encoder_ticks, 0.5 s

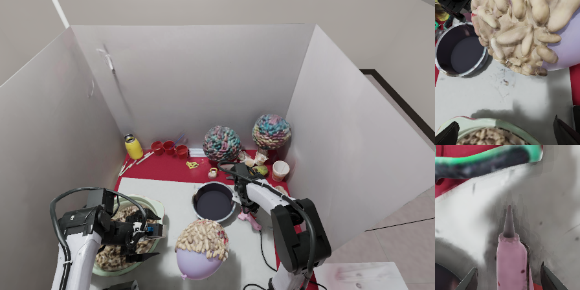R joints 16 100 60 -40 12 47, 333 -167 33, 23 -14 -96, -52 -85 0, 59. L joints 10 58 56 -85 42 103, 158 147 193, 16 -64 -75, -98 -2 -20, 91. Camera -60 -24 861, 65 -3 -76, -3 -100 1
2233,3185,2734,1593,2184,2578,59,2166,2712,2684,1084,2523,3218,91

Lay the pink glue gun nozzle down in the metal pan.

2232,3193,2703,1616,2175,2563,54,2166,2712,2684,1084,2523,3218,92
